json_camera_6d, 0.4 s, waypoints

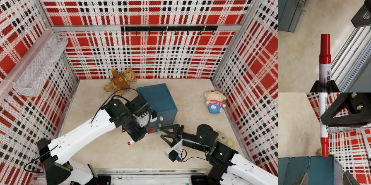R 110 187 674, -89 -16 42, -10 -84 -53, 47. L 8 197 670, 35 59 73, 55 51 -66, 14. Camera 881, -1 -64 -77
{"right": {"position": [0.110, 0.187, 0.674], "rotation": [-0.440, 0.518, -0.734, -0.102, -0.841, -0.532], "gripper": 0.047}, "left": {"position": [0.008, 0.197, 0.670], "rotation": [0.763, -0.631, 0.143, 0.546, 0.510, -0.665], "gripper": 0.014}}

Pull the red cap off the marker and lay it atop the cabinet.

{"right": {"position": [0.110, 0.190, 0.674], "rotation": [-0.430, 0.520, -0.738, -0.116, -0.842, -0.526], "gripper": 0.048}, "left": {"position": [0.009, 0.197, 0.670], "rotation": [0.762, -0.632, 0.143, 0.547, 0.509, -0.665], "gripper": 0.000}}
